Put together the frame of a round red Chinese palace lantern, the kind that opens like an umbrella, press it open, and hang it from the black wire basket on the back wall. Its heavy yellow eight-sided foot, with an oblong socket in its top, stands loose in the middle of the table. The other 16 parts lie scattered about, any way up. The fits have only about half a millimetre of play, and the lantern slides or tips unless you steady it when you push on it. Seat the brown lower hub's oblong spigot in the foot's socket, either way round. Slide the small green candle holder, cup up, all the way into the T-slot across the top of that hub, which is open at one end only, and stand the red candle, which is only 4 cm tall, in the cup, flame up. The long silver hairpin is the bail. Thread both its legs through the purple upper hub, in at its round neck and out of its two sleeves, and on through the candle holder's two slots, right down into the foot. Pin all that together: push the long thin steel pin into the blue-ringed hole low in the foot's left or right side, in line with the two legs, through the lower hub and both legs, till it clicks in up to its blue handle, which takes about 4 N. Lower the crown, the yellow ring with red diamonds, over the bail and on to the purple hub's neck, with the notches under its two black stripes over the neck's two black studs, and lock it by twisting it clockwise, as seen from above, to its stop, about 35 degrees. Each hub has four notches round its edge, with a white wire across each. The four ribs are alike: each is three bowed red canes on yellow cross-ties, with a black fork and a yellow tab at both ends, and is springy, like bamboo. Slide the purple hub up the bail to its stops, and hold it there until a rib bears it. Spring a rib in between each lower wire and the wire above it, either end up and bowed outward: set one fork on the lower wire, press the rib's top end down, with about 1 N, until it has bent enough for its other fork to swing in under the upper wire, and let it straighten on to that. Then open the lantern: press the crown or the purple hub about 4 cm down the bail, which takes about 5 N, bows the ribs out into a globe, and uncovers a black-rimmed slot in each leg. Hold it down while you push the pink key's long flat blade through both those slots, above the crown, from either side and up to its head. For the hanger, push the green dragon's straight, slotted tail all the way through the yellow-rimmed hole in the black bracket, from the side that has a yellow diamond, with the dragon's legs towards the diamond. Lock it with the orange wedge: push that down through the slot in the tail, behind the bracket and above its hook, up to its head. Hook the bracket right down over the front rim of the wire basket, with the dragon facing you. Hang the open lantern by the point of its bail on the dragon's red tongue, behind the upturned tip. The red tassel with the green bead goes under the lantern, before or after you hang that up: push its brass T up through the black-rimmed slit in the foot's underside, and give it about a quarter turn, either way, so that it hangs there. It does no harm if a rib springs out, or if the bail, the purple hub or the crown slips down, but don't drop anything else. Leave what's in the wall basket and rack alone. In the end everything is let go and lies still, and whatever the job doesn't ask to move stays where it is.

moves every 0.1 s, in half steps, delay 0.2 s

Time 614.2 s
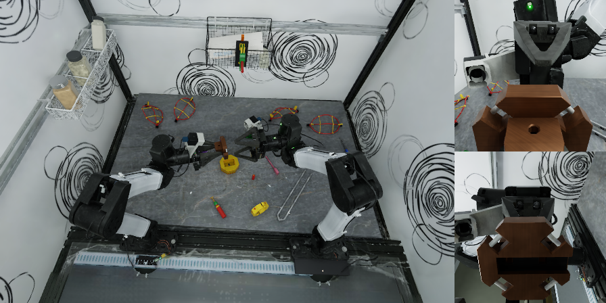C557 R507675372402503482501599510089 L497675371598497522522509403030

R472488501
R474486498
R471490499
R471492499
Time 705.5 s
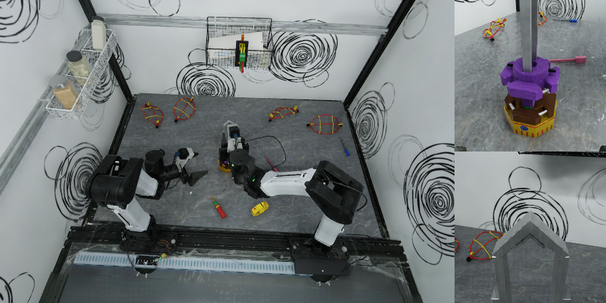C557 R504678392477507597597501523035 L479708377587519545546501411089

R499506502
R503512504
R503518504
R501520503
R501514503
R503514504
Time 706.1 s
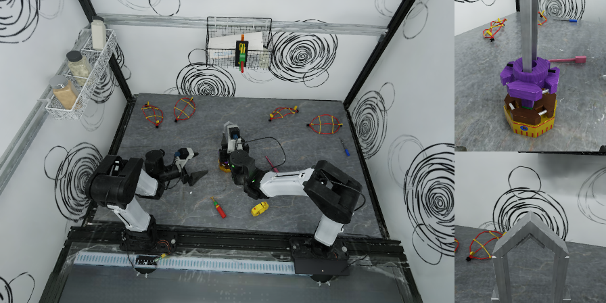C557 R504680392477506597597501523035 L479708377587519545546501411089

R504514502
R503514504
R503516504
R503516504
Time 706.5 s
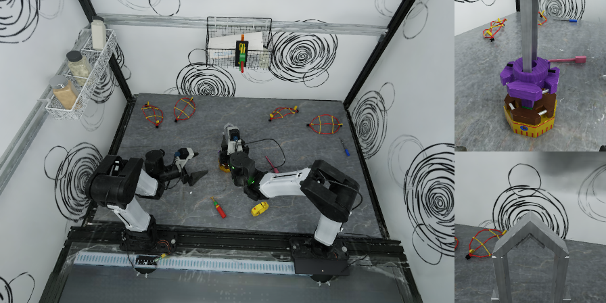C557 R504682391477506597597501523035 L479708377587519545546501411089

R503514504
R503510504
R503506504
R503504504
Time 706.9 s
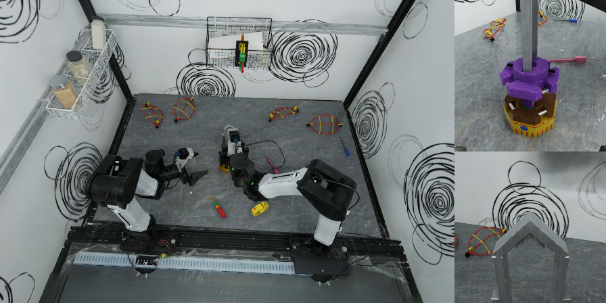C557 R504684391477506597597502523035 L479708377587519545546501411089

R503504504
R501504503
hold
R499502502498500499535
R498502499498500499535
R498502499498500499531
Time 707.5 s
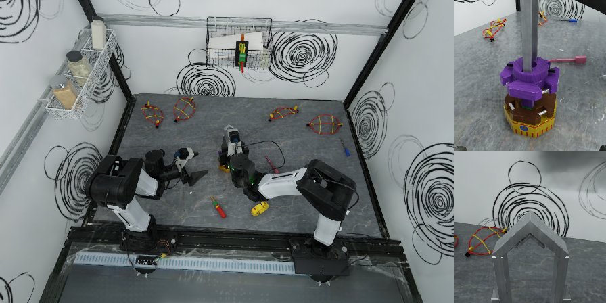C557 R504684391477506597597502523038 L479708377587519545546501411089

hold
hold
hold
hold
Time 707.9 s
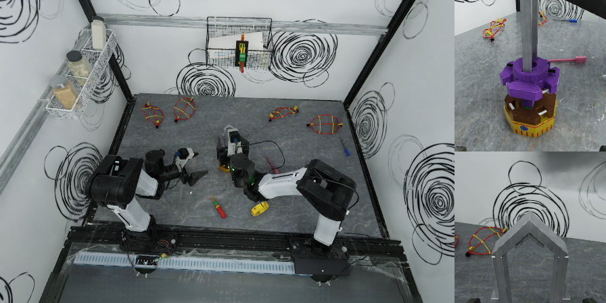C557 R504684391477506597597502523069 L479708377587519545546501411089

hold
hold
hold
hold
R499496502
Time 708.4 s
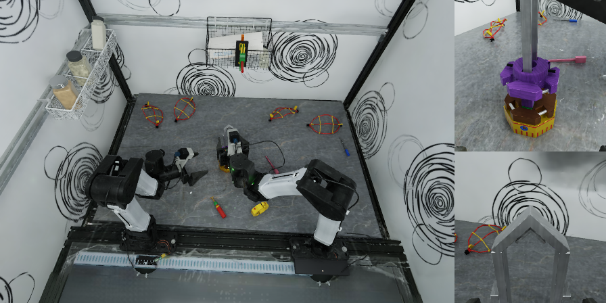C557 R504685391477507597597500523069 L479708377587519545546501411089

R499496502
R499496502
R499496502
R499496502
R499496502
R500496500
R500496500
hold
R514496473501500498500 L519506498497490501500
R526496446499500497500 L537514494494478503500
R535496441 L539514493494474503500
R558494444498504495500 L533512501494468503500
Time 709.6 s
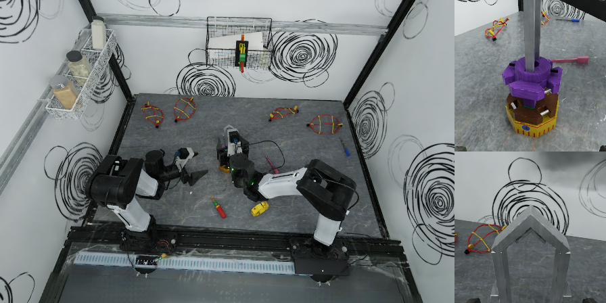C557 R505685390476508597597500524069 L481709377586521547548500412089

R578500459497508489500 L520506517495462502500
R599514461492512485500 L522506518496458500500
R576514474494510486500 L512504515497468501500
R576520479494508486500 L511508514497466501500
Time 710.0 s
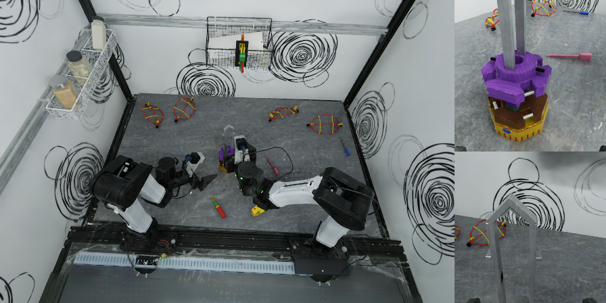C557 R513683381476509597597499524069 L489712374580525555557498418089

R585528483490508484500 L511514514495462502500
R600534480490508481500 L522518509492462503500
R600530484490506484500 L526518507492460503500
R597536487489504483500 L521516516492456503500
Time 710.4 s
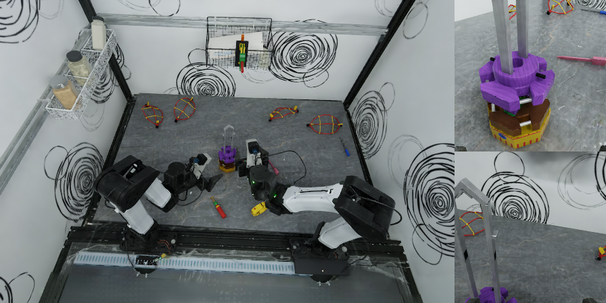C557 R525684379481512597598496520069 L493714373573528563566498425089

R595544491488502480500 L522516518492452503500
R591546493488500480500 L520520517491452504460
R589548494487498482500 L519524515490452506460
R585548497486496484500 L516528513489452508460
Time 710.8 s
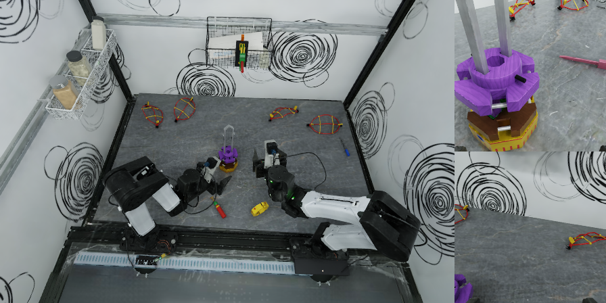C557 R541685379486515598599493516069 L500715372562531572576497435071

R582550498486496484500 L514532512489452508466
R578550498485494485500 L514534507488452510475
R574554496485492485500 L515536506488452510491
R574554496484492487500 L514534503490454511500
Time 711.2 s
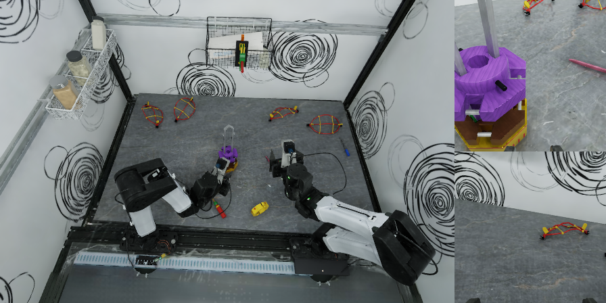C557 R556689381490520598599490512069 L507717373549535580586496449017

R570554496486490488500 L512536502489454512500
R568552495485488490500 L510538498490454515500
R565552493486488493500 L496532498493464514500
R563548492488486494500 L482528500496474512500
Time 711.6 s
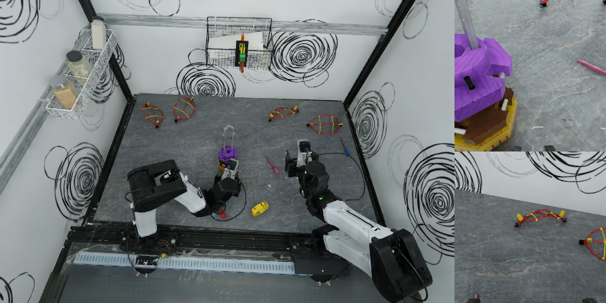C557 R572694382495525597599487508069 L514719373533539586594495465016

R557546489487486495500 L470524500498482512500
R528538490491484495500 L478518502500488509500
R526538489492484498500 L484514501500492509500
R535538489492484498500 L488512501501492507500
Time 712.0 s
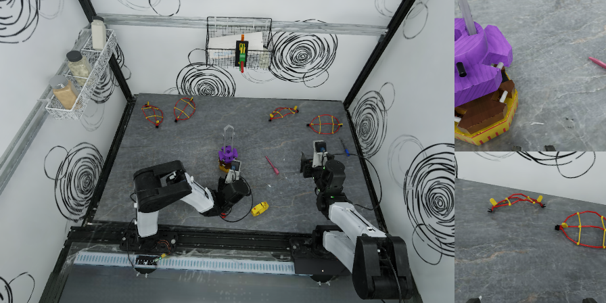C557 R587698383498530595599487506069 L513721372526542587596497473016

R562538489492490498500 L491510500502494505500
R537526490496490498500 L497506501
R528518494501486498500
R537510499504486497500 L504496500
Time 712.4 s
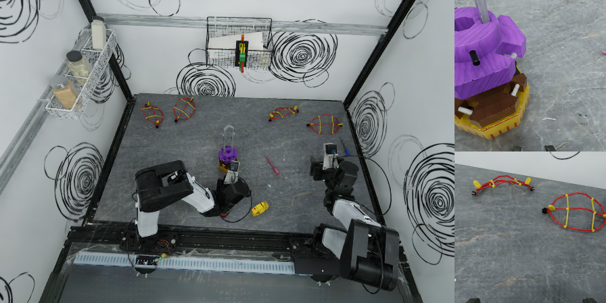C557 R598705381499537593599489506069 L511723372521543588597501476016

R564516499501490498500 L505496498
R539502502505490496500 L503498499
R536496509507488495500
R540500510507488495500
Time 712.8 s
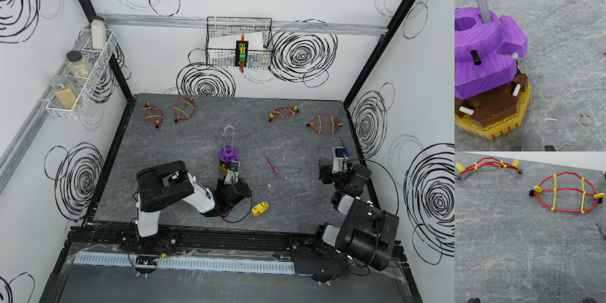C557 R608709380498540592600492505069 L511723372521542588597501477016

R565512509505492498500
R572516513504494500465
R565516518507492499465
R563516521507492499480
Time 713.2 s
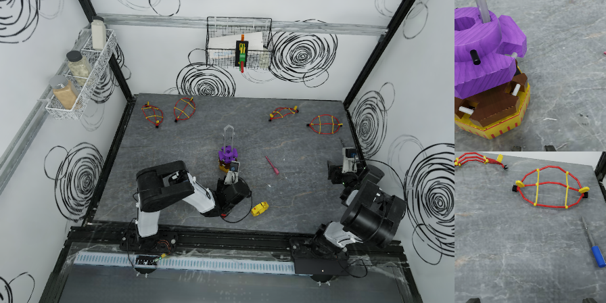C557 R618712382497540591600495505055 L511723372521542588597501477016

R560520527507492499500
R559522533506494501500
R553522537508494502500
R534514526506496501500
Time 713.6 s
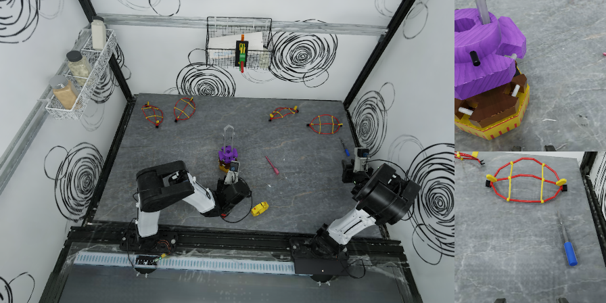C557 R631717386497539592600497505035 L511723372521542588597500477016

R523512525506496501500
R514510525505496503500
R513514527504498505500
R510514523504498505500
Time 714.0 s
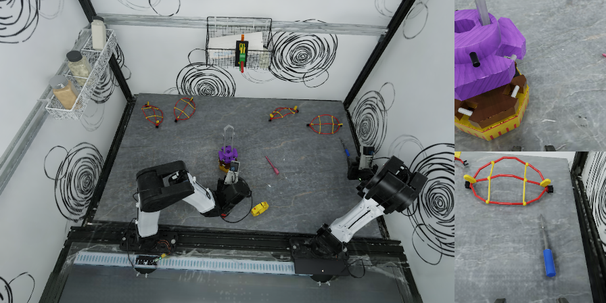C557 R637720391497537593600497504035 L512723372521542588597500477016

R507512517
R505510516
R502510514503498504500
R497508510
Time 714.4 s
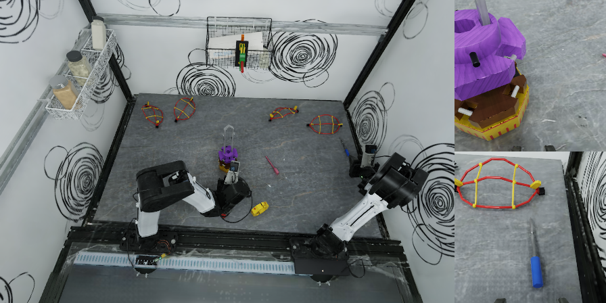C557 R641722394497536593600498503035 L512723372521542588597500477016

R494512511
R496512512
R497512514
R494510508
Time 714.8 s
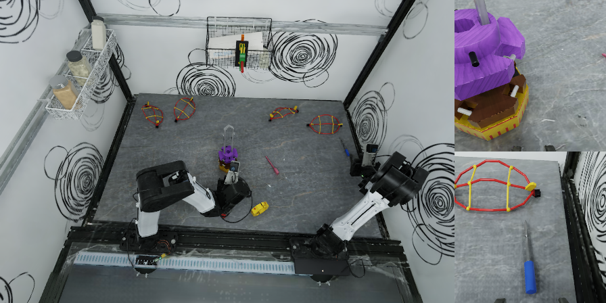C557 R642722396498535594600499503035 L512723372522542588597500476016

R489508503
R488508501
R488508501
R488508501
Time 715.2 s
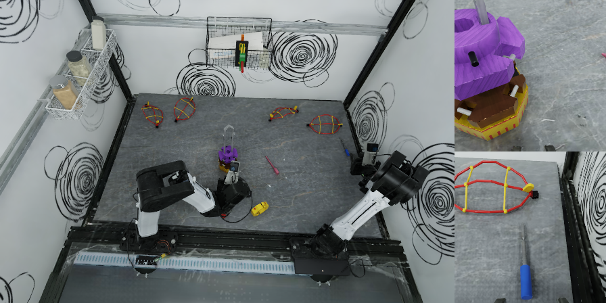C557 R643722397497535594600499503035 L512723372522542588597500476016

R488508501
R491508500
R494506499
R495504497
R496502498
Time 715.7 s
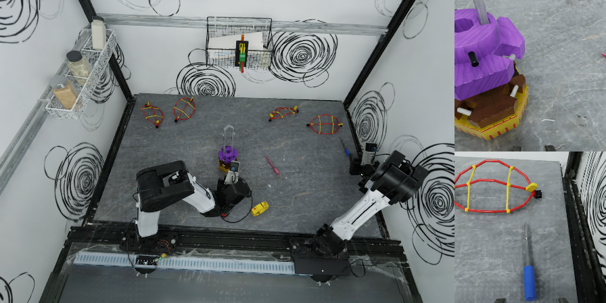C557 R642723398497535594600499504035 L512723372522542588597500476016

R495502497
R495502497
R496502498
R496502498
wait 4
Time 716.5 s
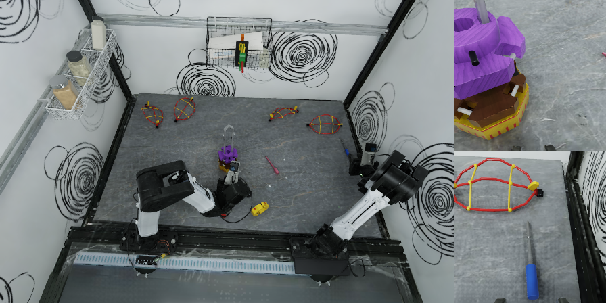C557 R641724397496535593600500504035 L512723372522542588597500476016

hold
R480482517487498500500
R457464534473496500500
R465470538461496498500
R494478533455498490500
R533528501452504493500
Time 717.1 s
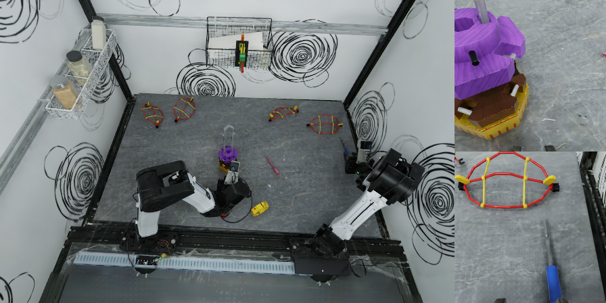C557 R634721402490543590599502510035 L512723372522542588597500476016

R545566474450506497500
R545576465456504498500
R543574466462504499500
R532556483474502498500
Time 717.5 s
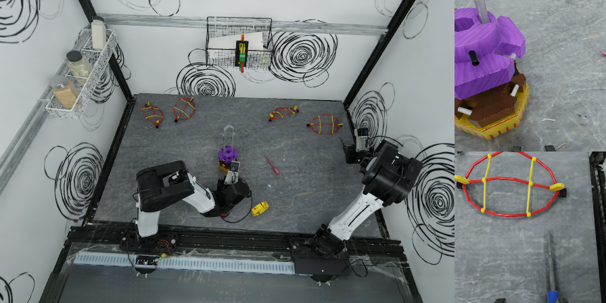C557 R637723404491558581599501511035 L512723372522542588597500476016

R522536496484500496500
R519524507489500494500
R518518509492502494500
R520514510495502493500
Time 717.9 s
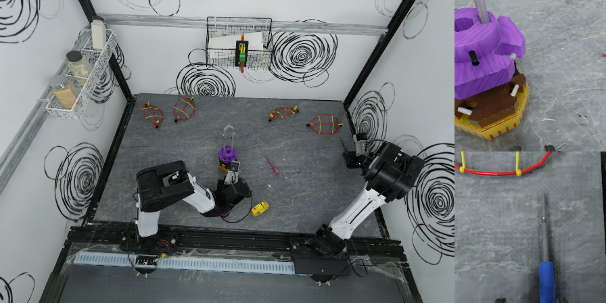C557 R639731403490565575599503511035 L512723372522542588597500476016

R516512513497502494500
R514508512497500494500
R515504515499500493500
R517502515499502493500
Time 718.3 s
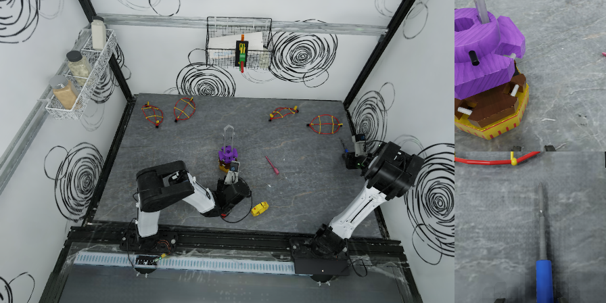C557 R639734403490567573599504510035 L512723372522542588597500476016

R516502513499502493500
R515502510498502495500
R514502507497502494500
R515502506497502494500
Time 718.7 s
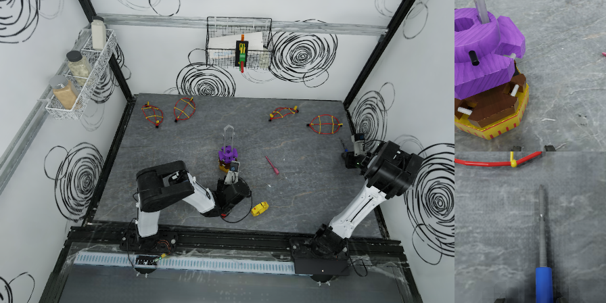C557 R640734404490567574599503511035 L512723372522542588597500476016

R515502506497502494500
R515502506
R512502502
R505502498
R502504496
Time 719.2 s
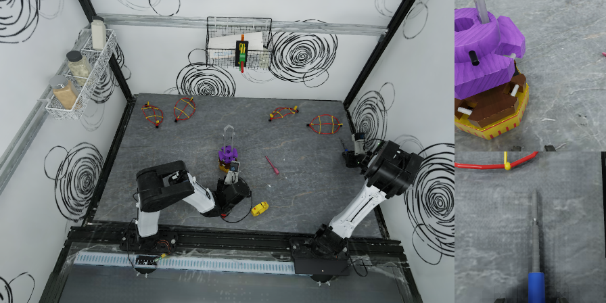C557 R641734405492567574600501510035 L512723372522542588597500476016

R499504497
R499502497499500502465
R499504497499500502465
R499502497499500502485
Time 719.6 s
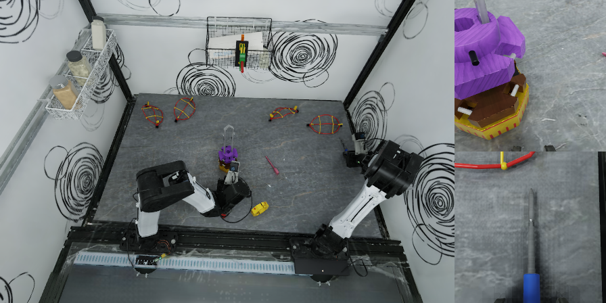C557 R641734405492567574599500510015 L512723372522542588597500476016

R499502497499500502490
R499502497499500502490
R499502497499500502490
hold
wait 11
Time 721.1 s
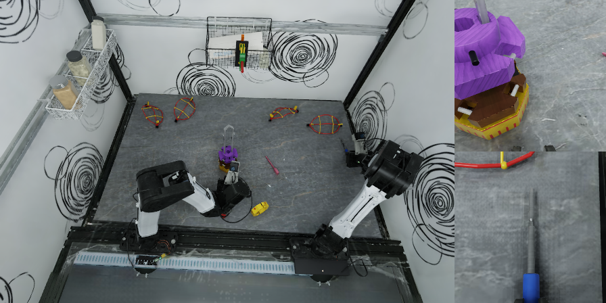C557 R641734405492568573599500510011 L512723372522542588597500476016

hold
R489480499499498502490
R482458500499496502490
R455450499500486500490
R430442500503478499490
R411438506506468497490
R430444509509474496490
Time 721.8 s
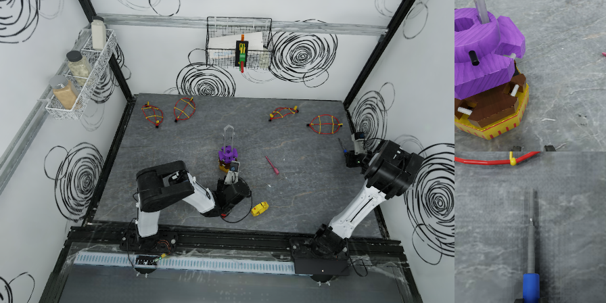C557 R637733404488570570599504514011 L512723372522542588597500476016

R430446509511472497490
R425446506513470497490
R410444505513466496490
R401440508515460497490
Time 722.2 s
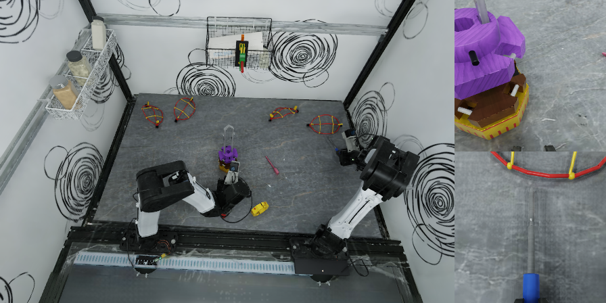C557 R626729404478571567596505526011 L512723372522542588597500476016

R399442508515458497490
R410448508514462498490
R410452505514460498490
R408450504516458499490
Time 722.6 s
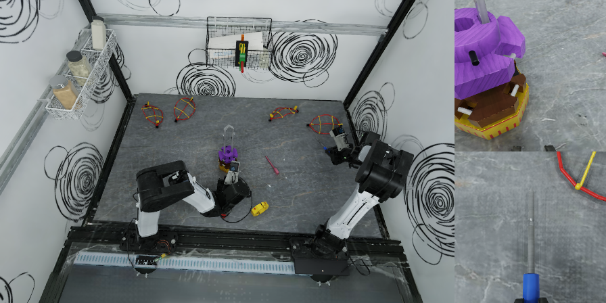C557 R611726404465571562590506544011 L512723372522542588597500476016

R422450507517462498490
R418448510517460498490
R415446512519456498490
R429446515521462499490
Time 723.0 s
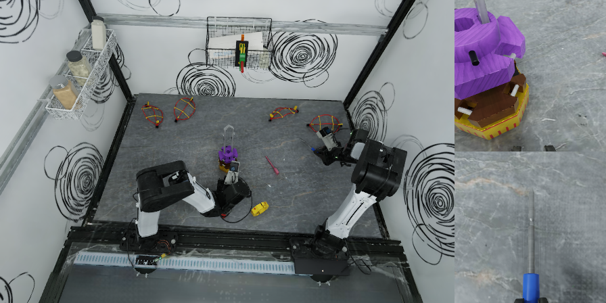C557 R599726402453571553580508560011 L512723372522542588597500476016

R424450512520460501490
R419460508517458502490
R432462510515464501490
R424470508514460503490
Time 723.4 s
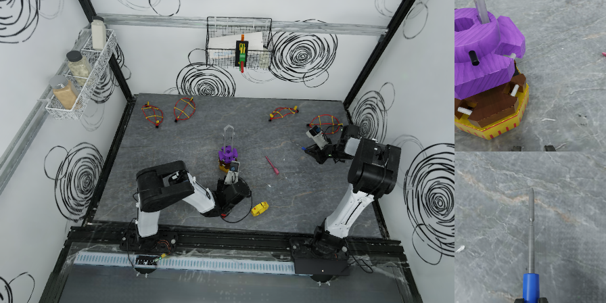C557 R587723402444569545567506574011 L512723372522542588597500476016

R419480503512458504490
R433484504509466505490
R425484502509460505490
R421482500511456506490
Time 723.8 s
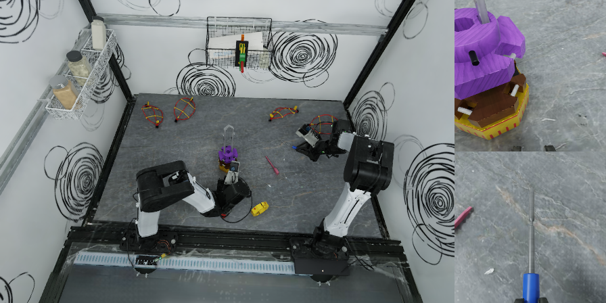C557 R576722403436568535551505586011 L512723372522542588597500476016

R410486500511450506490
R402492494510446507490
R408498491507446508490
R413502489507446508490
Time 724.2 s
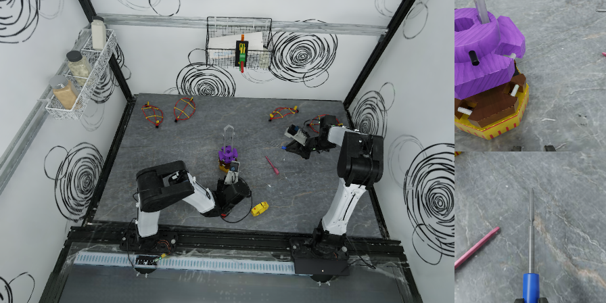C557 R564723403429568520530503595011 L512723372522542588597500476016

R421508486507446508490
R425510484504446509490
R447502484504460509490
R456504481503464508490
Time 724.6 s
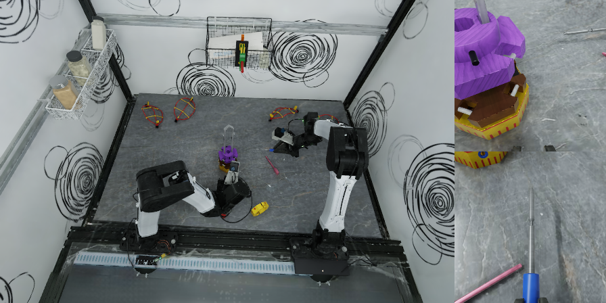C557 R552727403426567501503502600011 L512723372522542588597500476016

R463504481503468508490
R461506489503468508490
R466504487503474508490
R469496486501484507490
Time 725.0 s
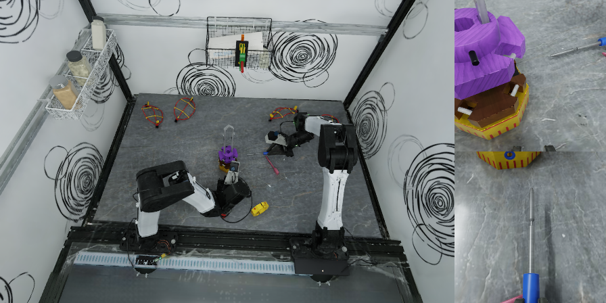C557 R547730402426566489486501599011 L512723372522542588597500476016

R471488487502492505490
R471486492502496505490
R470486493502496505490
R470488493502498505490
